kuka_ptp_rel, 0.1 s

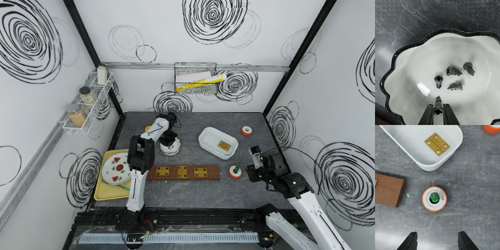R joints 18 42 50 -61 3 4, 199 -249 195, 59 13 -80, 22 -97 0, 45. L joints -18 129 109 -71 1 -67, 412 173 58, -1 -1 -100, 77 -64 0, 12. Camera -122 74 900, 64 -2 -77, 0 -100 2

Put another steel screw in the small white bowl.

R: GRIP(45.3)
L: PTP_REL {A1 0.05, A2 -0.09, A3 -0.07, A4 0.12, A5 0.07, A6 0.07}
L: GRIP(26.8)
